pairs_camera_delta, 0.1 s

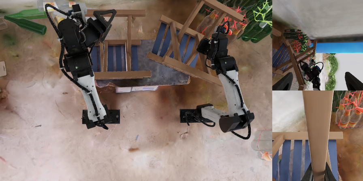R 338 -243 1128, -7 -56 83, 90 32 30, 18. L -93 -258 817, 68 -65 34, 28 -21 -94, 90. Camera 1290, 9 -20 -98

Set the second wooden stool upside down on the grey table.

R: position x=-22 y=-1 z=+27 rotation rx=-5.7 ry=+6.2 rz=-12.5 grip=-18 | L: position x=+0 y=-1 z=+2 rotation rx=-0.6 ry=+0.2 rz=-0.1
